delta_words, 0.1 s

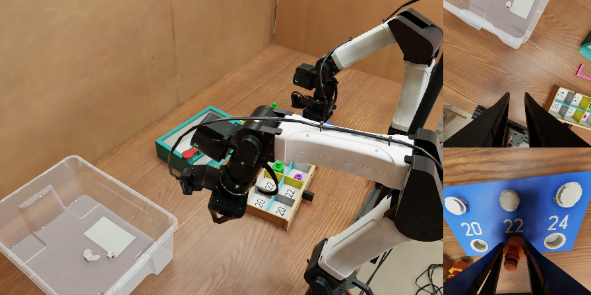R 310 742 931, -1 100 -1, 70 1 72, 34. L -5 586 458, -28 96 6, 17 -1 98, 24. Camera 779, 0 66 75, 100 0 0

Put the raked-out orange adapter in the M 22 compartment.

R right 2 up 1 away 1 tipaway 1 ccw 18 tipright 1 close 34 L right 0 close 1
